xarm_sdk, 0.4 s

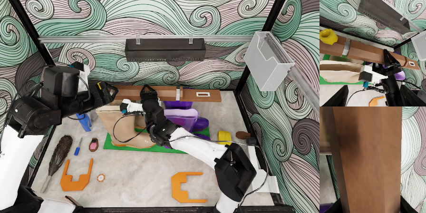R 421 9 327, 98 19 -5, 6 -5 100, 64. L 298 130 445, 75 -39 -53, -6 -85 53, 78. Camera -127 -56 888, 64 1 -77, 0 -100 -1
right.set_servo_cartesian([421.2, 8.6, 327.1, 92.7, -3.2, 100.9])
right.set_gripper_position(579)
left.set_servo_cartesian([298.4, 129.7, 445.1, 135.2, -41.3, 29.2])
left.set_gripper_position(711)

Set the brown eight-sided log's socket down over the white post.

right.set_servo_cartesian([421.5, 8.5, 325.7, 91.2, -3.9, 100.7])
right.set_gripper_position(481)
left.set_servo_cartesian([298.5, 129.7, 445.2, 135.2, -41.3, 29.2])
left.set_gripper_position(712)
